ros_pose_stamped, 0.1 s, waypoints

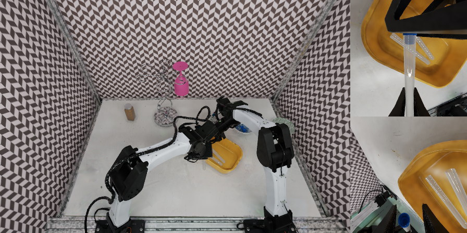R 371 -66 97, -21 67 -71, -6 -74 -67, 42. L 276 -54 108, 18 -32 -93, -9 -95 30, 13. Camera -111 68 878, 63 1 -78, 0 -100 -1
right_pose: {position: {x: 0.3709, y: -0.0664, z: 0.0966}, orientation: {x: -0.925, y: -0.012, z: 0.111, w: 0.363}}
right_gripper: {position: 0.0417}
left_pose: {position: {x: 0.2765, y: -0.0538, z: 0.1085}, orientation: {x: 0.982, y: -0.029, z: 0.098, w: 0.158}}
left_gripper: {position: 0.0125}

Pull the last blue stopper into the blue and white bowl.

right_pose: {position: {x: 0.3702, y: -0.0671, z: 0.1074}, orientation: {x: -0.925, y: -0.017, z: 0.099, w: 0.366}}
right_gripper: {position: 0.0255}
left_pose: {position: {x: 0.2766, y: -0.0533, z: 0.1096}, orientation: {x: 0.982, y: -0.029, z: 0.100, w: 0.157}}
left_gripper: {position: 0.0000}
